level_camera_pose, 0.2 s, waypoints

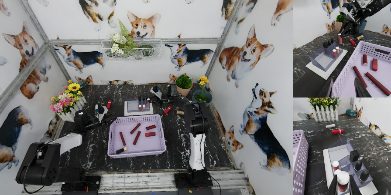R 23 767 612, -92 35 19, 21 2 98, 18. L -200 722 453, 82 19 54, 56 -2 -83, 35. Camera 889, 0 77 64, 100 0 0
R506692403408535519521502598018 L450680363582519554556498417035

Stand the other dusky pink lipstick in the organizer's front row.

R504692403407533517518499598004 L450681363582520554556498417035
